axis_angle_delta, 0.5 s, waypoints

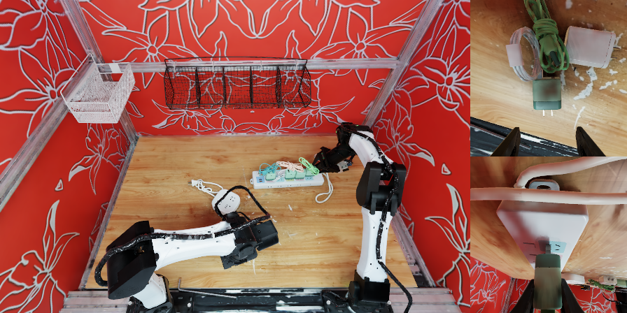R 471 -259 84, 6 53 -84, -99 -4 -10, 25. L 127 69 84, 19 8 -98, 34 -94 -1, 56. Camera -134 63 880, 65 1 -76, -1 -100 -1

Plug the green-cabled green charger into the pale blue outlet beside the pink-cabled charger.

right position: -0.3 0.6 -0.7; rotation: 0.53 0.85 0.04 1.7; gripper: 0.0
left position: 0.0 0.0 0.0; gripper: 5.7
